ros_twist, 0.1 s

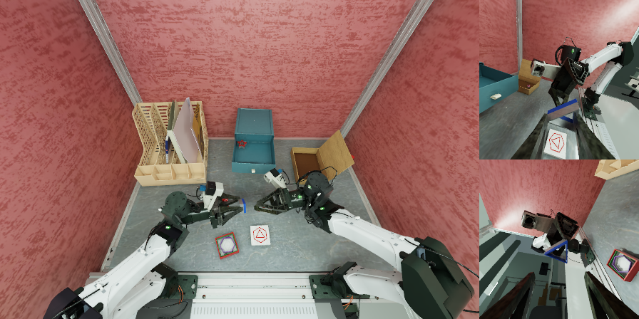R 196 -10 258, -19 98 -3, 26 2 -97, 70. L 201 60 256, 19 -98 1, -96 -18 23, 40. Camera -47 59 799, 63 -1 -78, 0 -100 1

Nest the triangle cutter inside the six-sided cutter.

right_twist: {linear: {x: 0.000, y: 0.000, z: 0.000}, angular: {x: 0.00, y: 0.00, z: 0.00}}
right_gripper: {position: 0.071}
left_twist: {linear: {x: 0.000, y: 0.000, z: 0.000}, angular: {x: 0.00, y: 0.00, z: 0.00}}
left_gripper: {position: 0.000}
